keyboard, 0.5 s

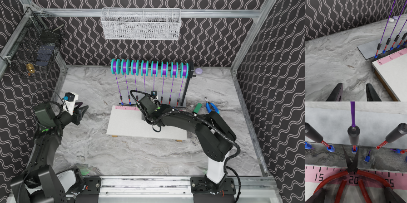R 16 837 484, 0 80 61, 100 0 0, 78. L -320 739 460, 45 37 81, 87 0 -49, 32. Camera 921, 1 83 55, 100 -1 0

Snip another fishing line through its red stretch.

R> d1 f2 w13 L> x1
